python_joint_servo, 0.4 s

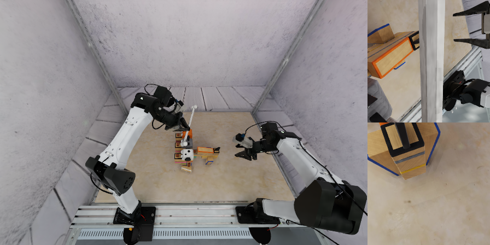R joints -8 80 63 -62 -39 -76, 277 -240 171, 22 59 -77, 94 -34 1, 56. L joints -23 103 119 -81 44 -16, 306 46 334, 0 -76 -65, -30 -62 72, 9. Camera -43 62 784, 65 0 -76, 0 -100 0
right.servo_j([-0.147, 1.404, 1.094, -1.088, -0.682, -1.320])
right.gripper.move(0.056)
left.servo_j([-0.405, 1.796, 2.076, -1.412, 0.772, -0.282])
left.gripper.move(0.009)

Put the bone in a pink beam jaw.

right.servo_j([-0.030, 1.538, 1.164, -1.090, -0.766, -1.443])
left.servo_j([-0.231, 1.751, 1.891, -1.447, 0.933, -0.084])
left.gripper.move(0.000)
